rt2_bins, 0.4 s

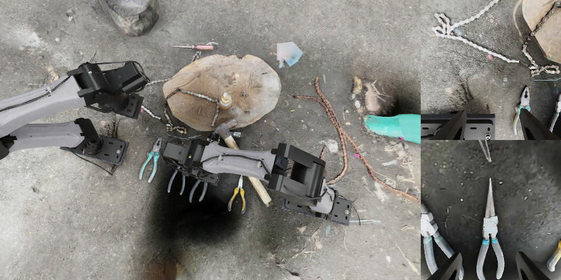R 5 0 20, -4 -4 -100, -8 -100 4, 65. L 129 269 109, 13 0 -99, -1 -100 0, 63. Camera -97 -49 979, 21 6 -98, 26 -97 0

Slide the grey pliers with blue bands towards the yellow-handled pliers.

0 123 129 113 127 111 127 73 128 128 128 128 128 128 77
